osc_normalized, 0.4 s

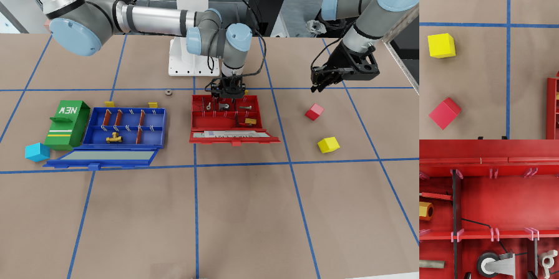R 318 135 60, 0 -1 -100, -3 -100 1, 65. L 386 448 218, 0 0 -100, -1 -100 0, 24. Camera 803 7 704, -41 7 -91, 5 100 5

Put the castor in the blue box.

[0.000, 0.002, -0.147, 0.000, 0.000, 0.000, -0.48, 0.000, 0.000, 0.000, 0.000, 0.000, 0.000, 0.46]
